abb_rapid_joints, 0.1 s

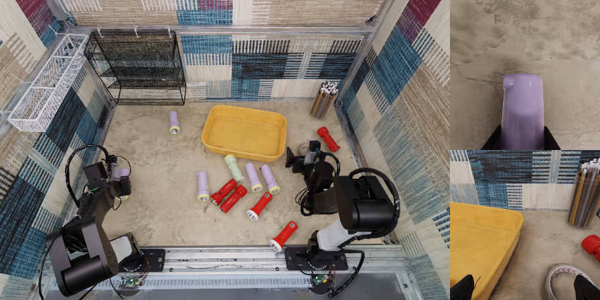R joints 0 89 12 70 -5 1, 370 -295 118, 99 8 -14, 7 -100 -3, 93. L joints 24 65 24 -11 10 13, 270 392 47, 62 8 -78, 12 -99 -1, 36. Camera -158 -4 892, 56 0 -83, -1 -100 -1
T_ROB_R: MoveAbsJ [-0.3,88.7,11.7,70.0,-5.4,1.0], vmax, fine, tool0;
T_ROB_R: g_MoveTo 92.8;
T_ROB_L: MoveAbsJ [24.1,65.1,24.2,-10.6,10.3,12.9], vmax, fine, tool0;
T_ROB_L: g_MoveTo 36.2;

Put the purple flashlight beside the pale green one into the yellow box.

T_ROB_L: MoveAbsJ [12.0,52.5,31.1,-24.4,2.7,4.9], vmax, fine, tool0;
T_ROB_L: g_MoveTo 0.0;
